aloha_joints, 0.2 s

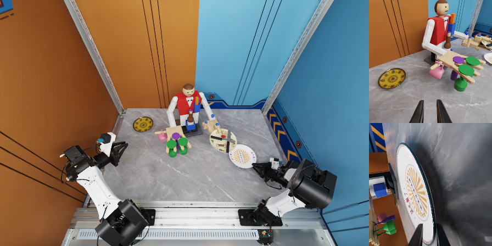R joints -42 91 25 -6 -56 20, 263 -354 25, 68 51 -53, -43 -31 -85, 17. L joints 48 59 54 -57 74 61, 250 339 286, 80 -55 -24, -57 -82 -1, 17. Camera -123 55 885, 64 1 -77, 0 -100 -1
[0.838, 1.028, 0.950, -0.987, 1.298, 1.059, 0.18, -0.736, 1.595, 0.439, -0.099, -0.986, 0.356, 0.18]

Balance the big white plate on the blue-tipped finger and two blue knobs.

[0.838, 1.028, 0.950, -0.987, 1.298, 1.059, 0.17, -0.724, 1.603, 0.431, -0.051, -0.962, 0.383, 0.18]
